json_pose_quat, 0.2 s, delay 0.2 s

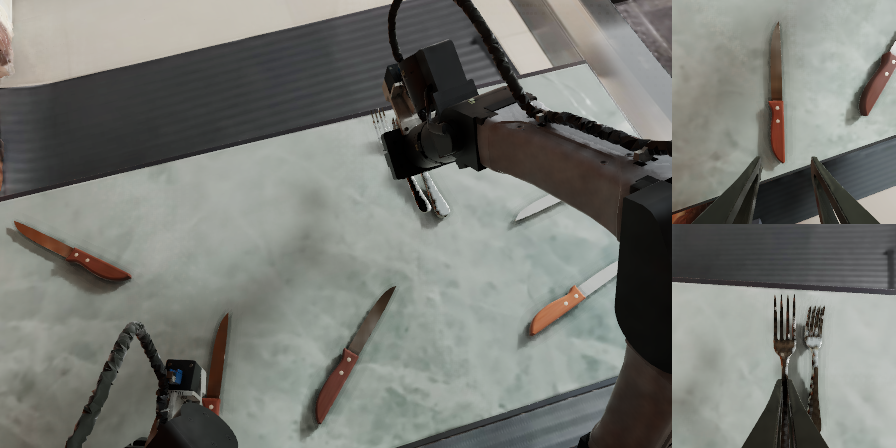R 475 -239 73, 48 8 -87, 8 -100 -5, 7. L 163 116 75, 33 -16 -93, -34 -94 4, 52. Camera 91 -22 701, 43 -13 -89, -29 -96 0
{"right": {"position": [0.475, -0.239, 0.073], "rotation": [0.034, -0.967, -0.035, -0.252], "gripper": 0.007}, "left": {"position": [0.163, 0.116, 0.075], "rotation": [0.050, 0.969, -0.165, 0.178], "gripper": 0.052}}

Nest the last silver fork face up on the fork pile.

{"right": {"position": [0.481, -0.247, 0.069], "rotation": [0.016, -0.963, -0.035, -0.265], "gripper": 0.000}, "left": {"position": [0.158, 0.130, 0.067], "rotation": [0.025, 0.972, -0.158, 0.172]}}
